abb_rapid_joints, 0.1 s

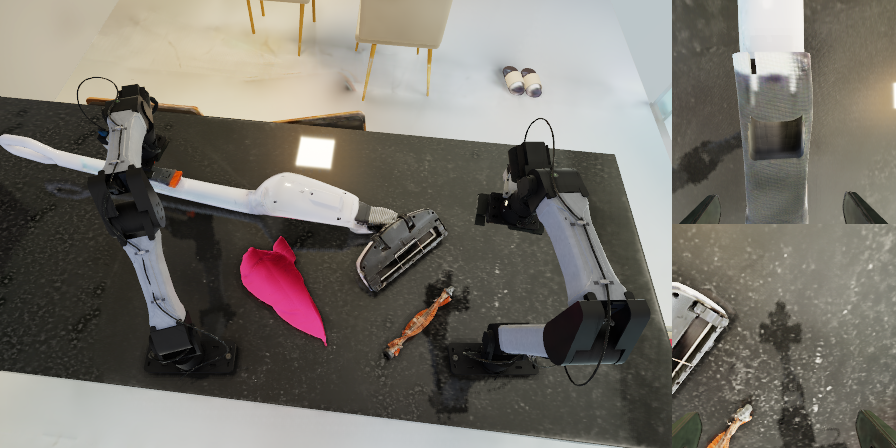R joints 2 75 72 -72 4 11, 264 -352 202, 28 -6 -96, -18 -98 1, 92. L joints 15 134 127 -71 -13 -62, 475 516 114, 13 27 -95, 97 -22 7, 72. Camera -198 28 989, 50 -1 -87, 0 -100 1
T_ROB_R: MoveAbsJ [1.8,74.8,72.4,-71.7,3.9,11.4], vmax, fine, tool0;
T_ROB_R: g_MoveTo 91.5;
T_ROB_L: MoveAbsJ [15.2,134.1,127.0,-71.2,-13.2,-61.6], vmax, fine, tool0;
T_ROB_L: g_MoveTo 71.9;

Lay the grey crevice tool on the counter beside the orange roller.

T_ROB_R: g_MoveTo 92.2;
T_ROB_L: MoveAbsJ [16.1,134.6,124.7,-69.0,-12.9,-61.3], vmax, fine, tool0;
T_ROB_L: g_MoveTo 72.0;
